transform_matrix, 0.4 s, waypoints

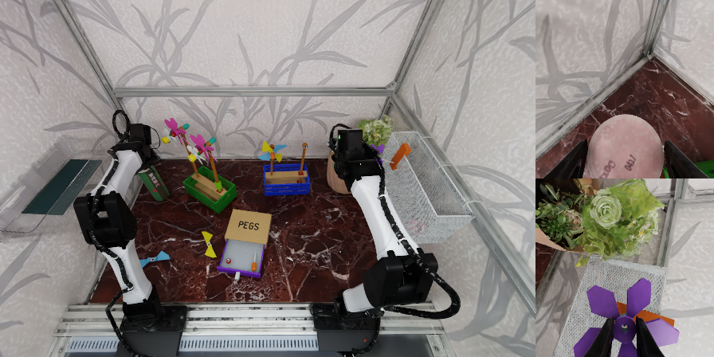R 398 -392 356, 62 -67 -40, 26 -31 92, 21. L 507 444 219, 47 51 -72, 73 -68 0, 67. Camera -134 -61 878, 65 0 -76, -1 -100 0
right matrix: 0.741 0.258 0.621 0.398 0.672 -0.309 -0.673 -0.392 0.018 0.916 -0.402 0.356; gripper: 0.021
left matrix: 0.495 0.731 0.470 0.507 0.525 -0.682 0.508 0.444 0.692 -0.005 -0.722 0.219; gripper: 0.067

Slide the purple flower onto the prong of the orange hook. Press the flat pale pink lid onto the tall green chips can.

right matrix: 0.740 0.257 0.621 0.398 0.672 -0.308 -0.673 -0.392 0.019 0.916 -0.401 0.357; gripper: 0.000
left matrix: 0.539 0.723 0.431 0.502 0.533 -0.689 0.491 0.439 0.652 -0.036 -0.757 0.209; gripper: 0.032
